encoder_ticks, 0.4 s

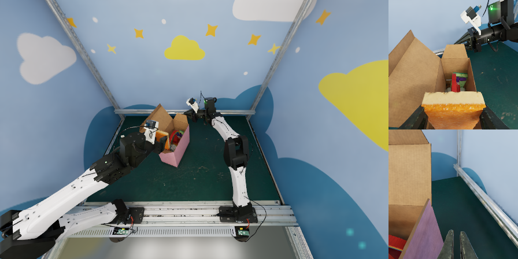R joints 17 132 118 -12 -55 -20, 543 -8 237, 28 93 -25, 96 -29 -1, 7. L joints -47 63 65 -25 -24 -8, 296 99 328, 88 -32 -36, -35 -94 -3, 59. Camera -52 -56 800, 63 -2 -78, -1 -100 2
2240,3551,3392,1916,1424,1816,7,1519,2770,2787,1769,1774,1956,59

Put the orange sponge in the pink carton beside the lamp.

2240,3551,3392,1916,1424,1816,7,1520,2754,2729,1877,1769,1959,57
